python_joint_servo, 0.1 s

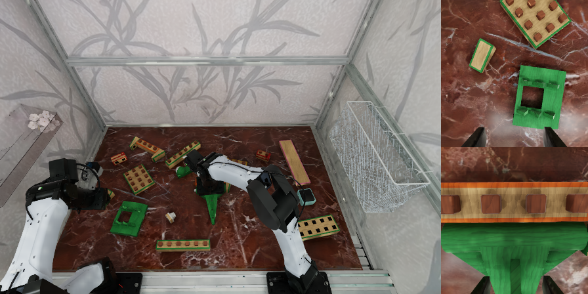R joints 45 122 92 -53 8 40, 324 -17 56, 20 0 -98, 7 -100 2, 44. L joints 17 60 53 -60 7 16, 230 354 171, 42 0 -91, 0 -100 0, 50. Camera -130 -57 876, 64 0 -77, 0 -100 -1
right.servo_j([0.778, 2.121, 1.609, -0.926, 0.140, 0.696])
right.gripper.move(0.044)
left.servo_j([0.304, 1.046, 0.925, -1.039, 0.125, 0.273])
left.gripper.move(0.050)

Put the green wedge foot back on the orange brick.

right.servo_j([0.778, 2.115, 1.608, -0.937, 0.138, 0.698])
left.servo_j([0.311, 1.069, 0.926, -1.022, 0.120, 0.294])
left.gripper.move(0.049)
